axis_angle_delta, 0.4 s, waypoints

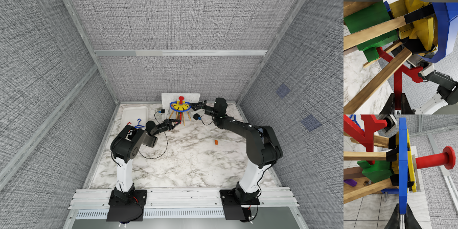R 486 -66 241, 50 86 -9, 19 -1 98, 7. L 388 18 192, 30 -94 17, -42 3 91, 10. Camera -57 67 796, 64 0 -77, 0 -100 0

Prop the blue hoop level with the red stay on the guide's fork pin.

right position: 0.0 0.0 0.0; rotation: -0.35 -0.73 -0.58 0.3; gripper: 0.0
left position: -0.2 -0.2 -0.4; rotation: 0.44 0.71 -0.56 0.6; gripper: 0.0
